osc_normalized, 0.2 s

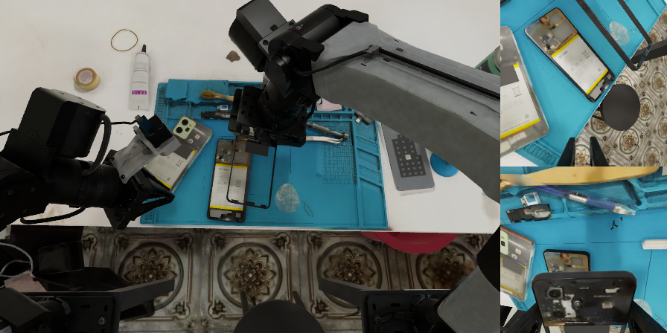R 303 -33 84, -2 24 -97, -16 -96 -24, 74. L 193 119 101, 5 -57 -82, -74 -58 35, 15. Camera 93 -18 587, 29 0 -96, -1 -100 0

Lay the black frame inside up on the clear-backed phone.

[-0.013, 0.001, 0.028, 0.197, -0.015, -0.004, -0.27, 0.053, -0.046, 0.039, -0.182, 0.139, 0.082, -0.22]
